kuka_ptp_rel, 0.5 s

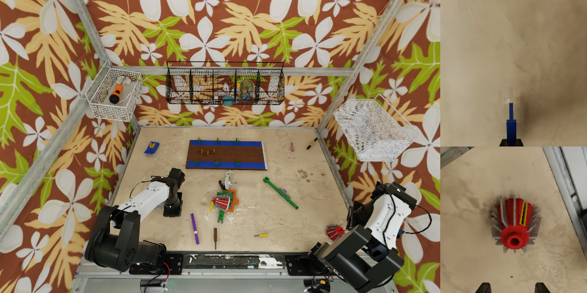R joints -51 68 57 -78 -1 67, 117 -437 127, 1 -1 -100, -88 47 -1, 32. L joints -14 80 42 -52 1 -105, 198 253 29, -1 -1 -100, 100 2 -1, 5. Camera -109 64 874, 63 0 -78, 0 -100 1

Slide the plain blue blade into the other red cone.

R: GRIP(32.3)
L: PTP_REL {A1 0.22, A2 0.11, A3 -0.09, A4 0.14, A5 -0.01, A6 0.24}
L: GRIP(0.0)
